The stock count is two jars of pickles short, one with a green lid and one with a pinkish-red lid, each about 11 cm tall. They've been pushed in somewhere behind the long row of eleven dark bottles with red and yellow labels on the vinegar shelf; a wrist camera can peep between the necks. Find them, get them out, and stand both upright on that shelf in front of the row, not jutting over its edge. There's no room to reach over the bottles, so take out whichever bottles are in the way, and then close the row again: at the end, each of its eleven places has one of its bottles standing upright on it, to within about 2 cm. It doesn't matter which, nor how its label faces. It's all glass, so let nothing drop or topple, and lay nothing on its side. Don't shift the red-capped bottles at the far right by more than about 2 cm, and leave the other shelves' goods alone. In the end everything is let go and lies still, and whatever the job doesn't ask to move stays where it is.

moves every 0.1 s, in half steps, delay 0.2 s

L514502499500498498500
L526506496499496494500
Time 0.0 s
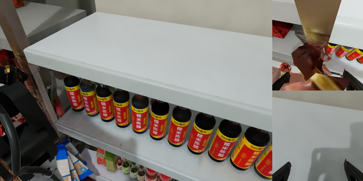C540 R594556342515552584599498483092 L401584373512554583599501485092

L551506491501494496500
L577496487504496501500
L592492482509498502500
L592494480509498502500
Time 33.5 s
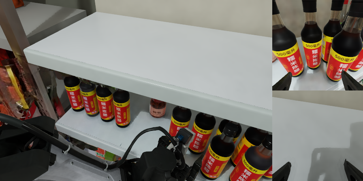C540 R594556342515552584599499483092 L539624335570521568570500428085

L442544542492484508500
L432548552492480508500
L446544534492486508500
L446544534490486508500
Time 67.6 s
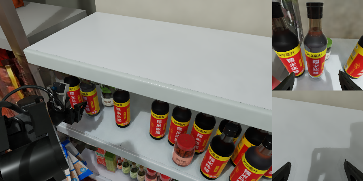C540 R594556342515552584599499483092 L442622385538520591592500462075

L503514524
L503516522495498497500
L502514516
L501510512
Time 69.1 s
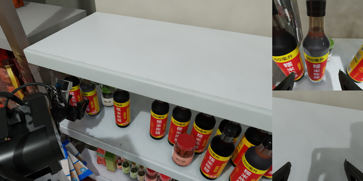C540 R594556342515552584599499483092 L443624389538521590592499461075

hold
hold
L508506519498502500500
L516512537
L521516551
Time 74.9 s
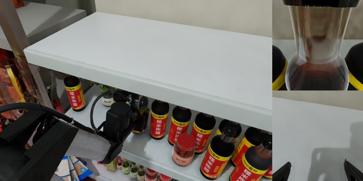C540 R594556342515552584599499483092 L503627380539524589591500460064

L503470512511498494490
L500482508507498496490
L499492504504498499490
L498502502502498502490
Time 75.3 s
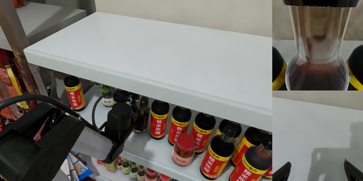C540 R594556342515552584599499483092 L504628381539523589592499460064

L498508500
L496512499499500504490
L495518495
L495516495497500505514
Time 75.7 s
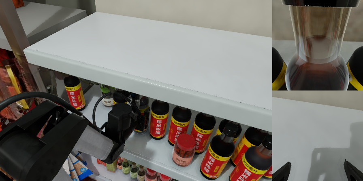C540 R594556342515552584599499483092 L504628382539521590592499461064

L495516495497500505512
L495516495497500505511
L495514495
L495512495
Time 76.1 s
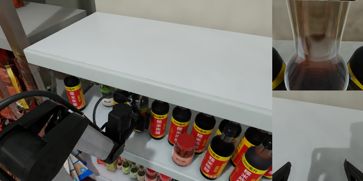C540 R594556342515552584599499483092 L504628382539522590592499461075

L495512495
L495502495
L495492495
L495492495
L498480498
L498484498
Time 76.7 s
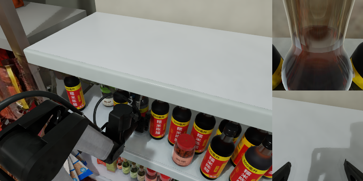C540 R594556342515552584599499483092 L504630381538525589592499461075

L498488498
L498488498
L496488499
L496488499
L498488498
L498488498
L496488499
L496488499
L498488498
L496488499
L496488499
L498488498
L498488498
L498488498
L496488499
L496488499
L498490498
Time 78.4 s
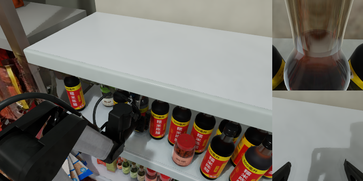C540 R594556342515552584599499483092 L504629381538524589592499461075

L498494498
L498494498
L498494498
L498494498
L498494498
L498494498
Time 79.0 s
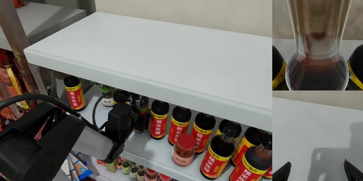C540 R594556342515552584599499483092 L504628381538524589592499461075

hold
hold
hold
hold
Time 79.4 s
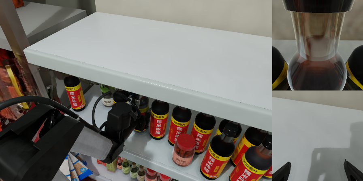C540 R594556342515552584599499483092 L503628381539523589592500461075

L496500493
L493498485
L489498478
L487504470
L484516467
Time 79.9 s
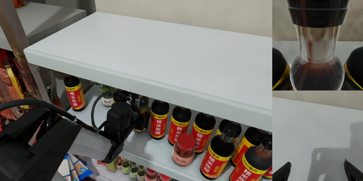C540 R594556342515552584599499483092 L503625380539521590592500461075

L484524465493500504500
L482524467493500504500
L482524467495500503500
L482522465
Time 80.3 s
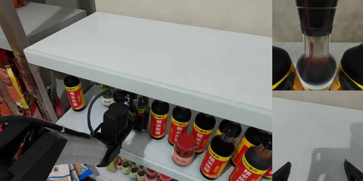C540 R594556342515552584599499483092 L502623377539520590592500460075

L482526463493500504500
L473528463493500504500
L465530463493502504500
L449538466491502504500
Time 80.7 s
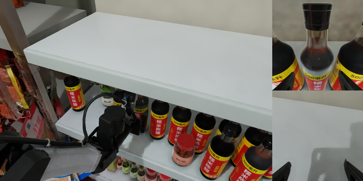C540 R594556342515552584599499483092 L500622373539520590592500460075

L436542471491504504500
L429544485489504505512
L431548493487506505512
L435550502485506505506
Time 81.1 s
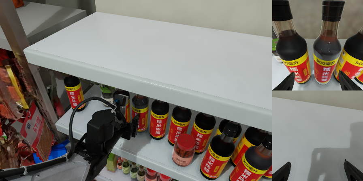C540 R594556342515552584599499483092 L490623369537522591593500463078

L436550506483508506500
L463546498484510503500
L464538506486512503500
L454530516486510503500
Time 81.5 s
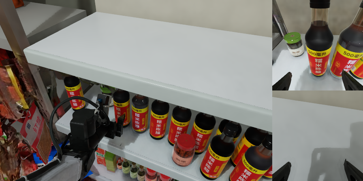C540 R594556342515552584599499483092 L477627372532527591594500467087

L453522519488508503500
L455514528490510502500
L453512537492510502500
L449514540492508502500
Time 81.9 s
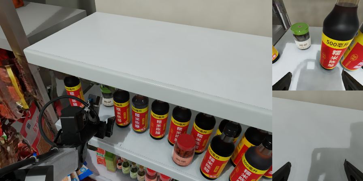C540 R594556342515552584599499483092 L467631374531535588594500467087

L458518550492508502500
L466518561494508499500
L474516557494506499500
L487518560496506499500
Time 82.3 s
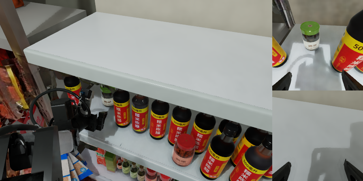C540 R594556342515552584599499483092 L459633383531540586594500467087

L499520562
L505526560
L508524543
L510520537
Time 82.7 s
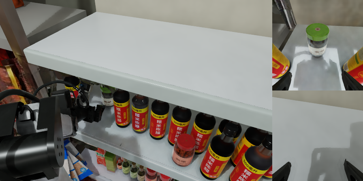C540 R594556342515552584599499483092 L456635393532541585594500465087

L511518532
L510518528
L510520525495498497500
L509518521495498497500
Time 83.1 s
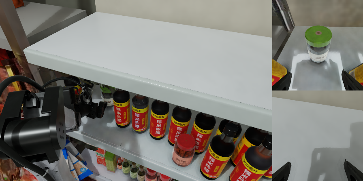C540 R594556342515552584599499483092 L457637399533541585593501464087

L508518519495498497500
L506518519495498497500
L506518519495498497500
L505518515495498495500
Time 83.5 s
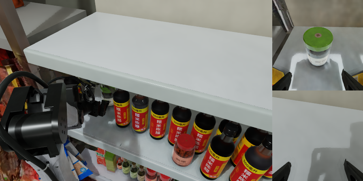C540 R594556342515552584599499483092 L459638402533542585593501464087

L504518509495498495500
L503516505497498495500
L503516503
L503516503
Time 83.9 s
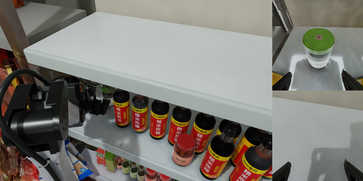C540 R594556342515552584599499483092 L459638404532542585593501464087

L502518502495500495500
L502518502495500495500
L502518502495500497500
L502518502495500497500
L502516502495500495500
L502516502495500495500
L502518502495500495500
L502518500495500495500
L502518500495500495500
L502518500495500495500
L502518500495500495500
L502518500495500495500
L502514500
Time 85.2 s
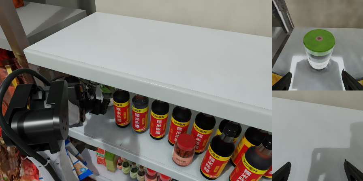C540 R594556342515552584599499483092 L459638405532542585593501464087

L502506502
hold
hold
hold
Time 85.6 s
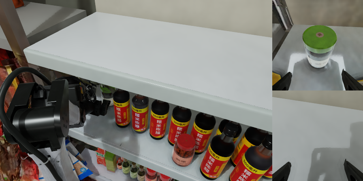C540 R594556342515552584599499483092 L459640405532543584594499465087

hold
hold
L512500518500504500500
L520502536500508500500
L528512551498506500500
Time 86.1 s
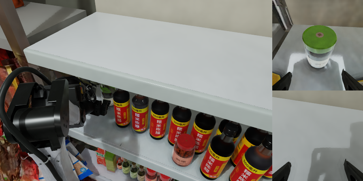C540 R594556342515552584599499483092 L460640405532543584594499465087

L530520553498504500500
L527528547
L520528545
L513524540
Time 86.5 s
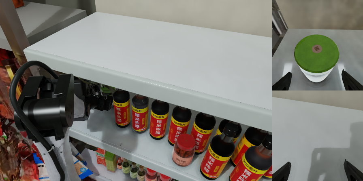C540 R594556342515552584599499483092 L464642414537542583592499460087

L508520535
L503514522
L499508513
L497504507498496502460
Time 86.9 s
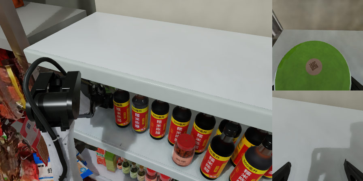C540 R594556342515552584599499483092 L468645420537543582591498460087

L495502505498496502460
L498504500498498502460
L498504500498498502460
L498504500498498502460
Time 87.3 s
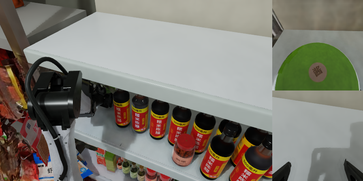C540 R594556342515552584599499483092 L468646421536543583592498461071

L500466508507500503490
L502430516516502500490
L492406502522504499490
L480382486529506500490
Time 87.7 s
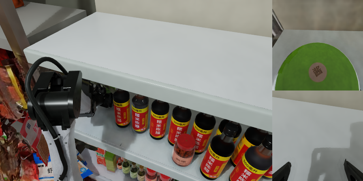C540 R594556342515552584599499483092 L468646421536543583592498461071

L472382457527506500490
L463382436527504500490
L468388448527504502490
L471402445525506503490
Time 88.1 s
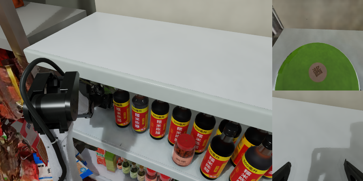C540 R594556342515552584599499483092 L466643417537543582592497460071

L475416434524506505490
L477424431521506503490
L483428430524504505490
L490430426524504505490
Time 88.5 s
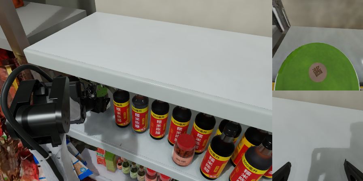C540 R594556342515552584599499483092 L460640406536543583593496462071

L494434417524504505490
L498434445524504505490
L509438449524504505490
L522444440522502505490
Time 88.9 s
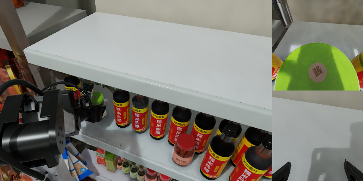C540 R594556342515552584599499483092 L458639393534543584593496464071

L523448440520500506490
L528448441519498504490
L538450440519498504490
L531454454519498502490
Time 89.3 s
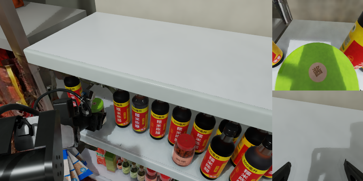C540 R594556342515552584599499483092 L460638383532543585594498466071

L536454457518500500490
L542456458518498500490
L537456465518498500490
L549458481518500498490
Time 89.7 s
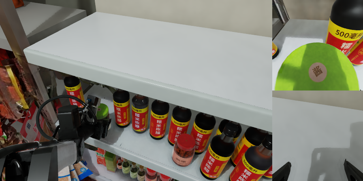C540 R594556342515552584599499483092 L466636373532542585594499465071

L556460494516500497490
L543462499516500497490
L537468508515496495490
L539472518517494494490
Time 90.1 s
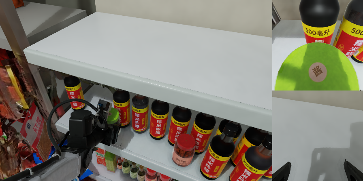C540 R594556342515552584599499483092 L477636368536542583592500460071

L542482522515496495490
L535492519511496495490
L523492520511494495490
L516486519514492497490
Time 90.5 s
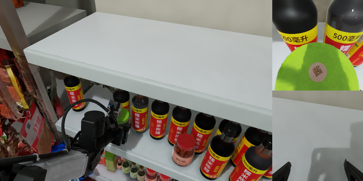C540 R594556342515552584599499483092 L486637369539540583591499458071

L506500509508492498490
L496512501504492499490
L489514498502492500490
L489508498504494501490
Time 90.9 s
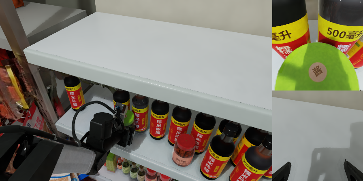C540 R594556342515552584599499483092 L489642370538542582591499458071

L492496500508496498490
L491504496504496501490
L490508494
L490514492500496502490
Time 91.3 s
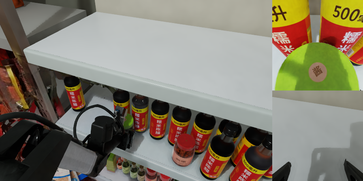C540 R594556342515552584599499483092 L489646370537544582591499460071

L490512490498496502517
L489512488499498504517
L489512488499498504515
L489512488
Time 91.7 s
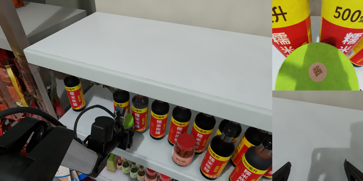C540 R594556342515552584599499483092 L489646370537542583592498460079

L489512488
L489512488
L489502488
L489494488
L490490490
L491488496
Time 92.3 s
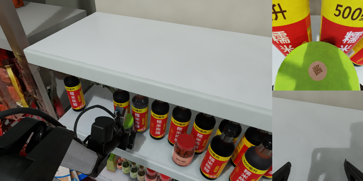C540 R594556342515552584599499483092 L489646370537544582592498460087

L493496497
L491498498
L491498498
L493498497
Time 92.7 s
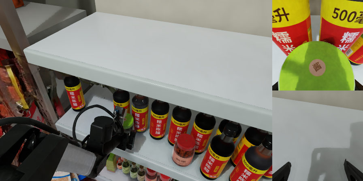C540 R594556342515552584599499483092 L488645369537544582592498460087

L491498498
L491498498
L493498497
L493498497
L491498498
L491498498
L493498497
L491498498
L491498498
L493498497
L491498498
L491498498
L493498497
L491498498
L491498498
L493498497
L491498498
L491498498
L493498497
L494496493
L495494489
L495492485500496502500
L490492484
L486492483
L486494483498496502500
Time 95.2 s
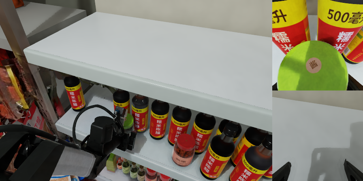C540 R594556342515552584599499483092 L489644368537544582591499459087

L485498479
L485498481
L485496481500496502500
L485500477497496505500
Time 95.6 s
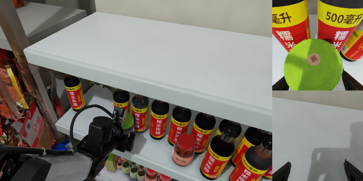C540 R594556342515552584599499483092 L488642366537545581591499460087

L483502477497496505500
L483496479
L483496479498496502500
L483496477
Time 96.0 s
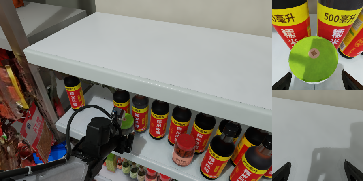C540 R594556342515552584599499483092 L487641363536547581592499460087

L484494475
L486490472500494502500
L492492465500494502500
L497492460502490502500
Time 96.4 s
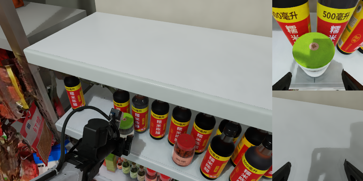C540 R594556342515552584599499483092 L486640359536548580592499460087

L504490460504490501500
L505492460504488501500
L513494464502488502488
L520488471506490499488
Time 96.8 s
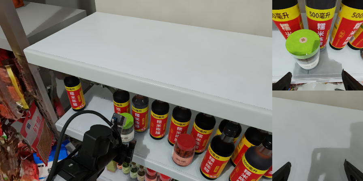C540 R594556342515552584599499483092 L489637351538548579590499457087

L529482475508492498493
L536474478509494496500
L542476478509494496500
L549474479511494495500
